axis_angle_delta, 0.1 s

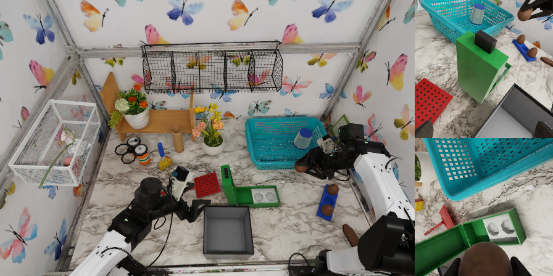R 313 -276 198, 38 48 -79, -35 -72 -60, 42. L 214 91 203, 46 -81 -36, -78 -56 28, 91. Camera -132 63 886, 65 -1 -76, -2 -100 -1

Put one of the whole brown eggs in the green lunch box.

right position: -0.1 0.9 -0.7; rotation: -0.89 -0.36 0.29 3.8; gripper: 3.7
left position: -0.2 0.0 0.3; rotation: -0.32 -0.89 -0.32 0.7; gripper: 9.1
